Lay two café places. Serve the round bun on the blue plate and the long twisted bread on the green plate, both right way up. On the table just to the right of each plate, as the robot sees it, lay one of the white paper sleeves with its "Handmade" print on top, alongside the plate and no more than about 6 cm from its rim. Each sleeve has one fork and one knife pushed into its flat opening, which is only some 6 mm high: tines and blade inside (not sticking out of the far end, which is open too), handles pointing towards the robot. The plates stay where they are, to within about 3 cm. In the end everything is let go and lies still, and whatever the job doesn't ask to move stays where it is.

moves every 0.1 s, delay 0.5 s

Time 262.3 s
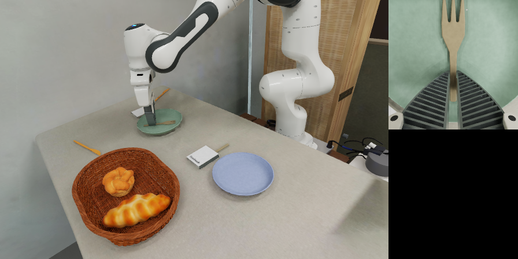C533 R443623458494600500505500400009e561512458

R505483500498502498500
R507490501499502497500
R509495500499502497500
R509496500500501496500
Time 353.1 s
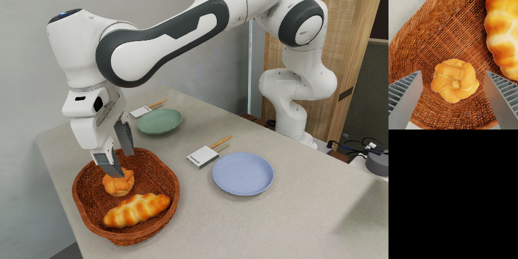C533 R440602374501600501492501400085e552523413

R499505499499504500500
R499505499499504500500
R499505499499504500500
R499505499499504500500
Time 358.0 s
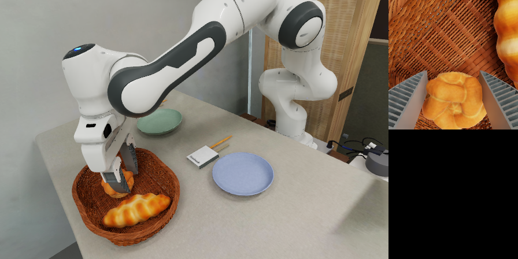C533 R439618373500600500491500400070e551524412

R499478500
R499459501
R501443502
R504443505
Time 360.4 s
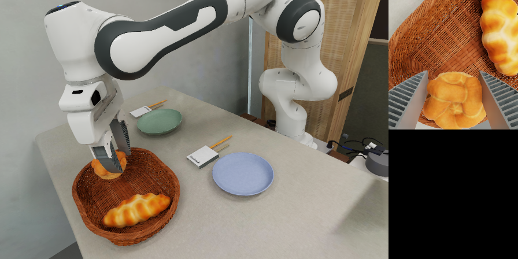C533 R439599373500600499494499400069e551522416

R548482499
R557489499
R563496501497499498500
R564502501496499498500
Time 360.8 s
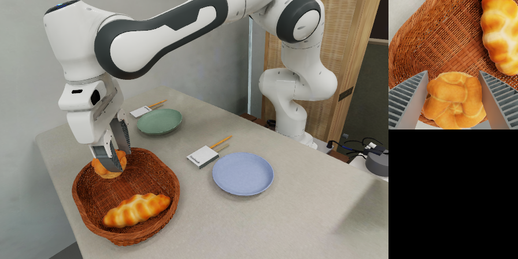C533 R439598373500600500493500400069e552521417

R563506500495499499500
R562507498494498499500
R562508497494498500500
R561508496494498500500
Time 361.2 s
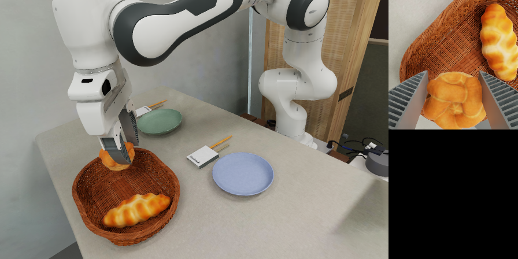C533 R448592373499600504492504400069e557517423

R561509496494498500500
R561509495493498500500
R559510495494498500500
R559510496494498500500
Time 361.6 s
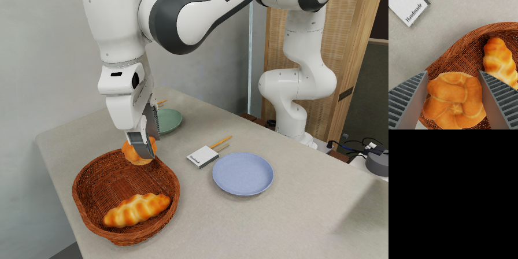C533 R463590375500600506491506401069e564512436

R559510496494497500500
R559510497495497500500
R559510498495498500500
R559510499495498500500
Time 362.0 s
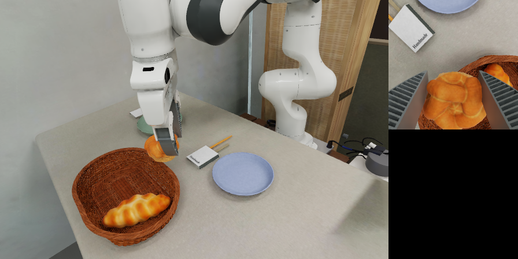C533 R479590375500600505491505401069e569509450

R558510500496498500500
R558511501496498500500
R558512502497498499500
R557513503497498499500
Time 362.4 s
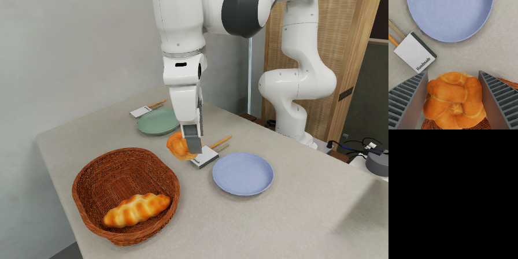C533 R494590375500600504491504400069e573510461

R550525504497498499500
R545536504498498499500
R538544503497498498500
R528550500496498499500
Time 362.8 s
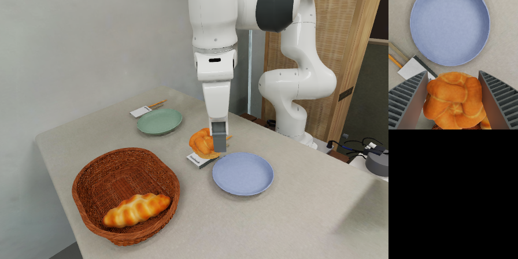C533 R508590374499600502492502400069e577512471

R520550497496498499500
R515544497496498499500
R511538496496499499500
R508533496496499499500
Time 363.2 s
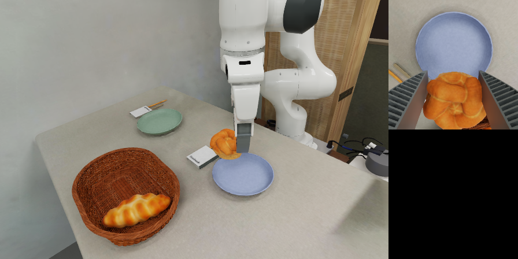C533 R521594375499600503492503400069e580513477

R505529496496499499500
R504527496496499499500
R504524496496499499500
R504520495497499499500
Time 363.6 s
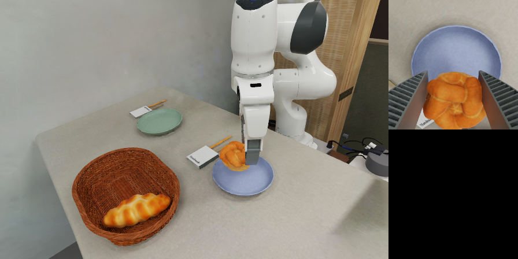C533 R526606376500600503492503400069e581514479

R503520495497499499500
R503520495497499499500
R503521495497499499500
R503521496497498499500
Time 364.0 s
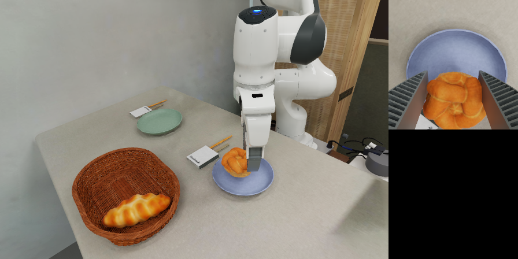C533 R527611376500600503492503400069e581514479

R503518496497498499500
R503515496497499499500
R503513495497499499500
R503512495497499499500
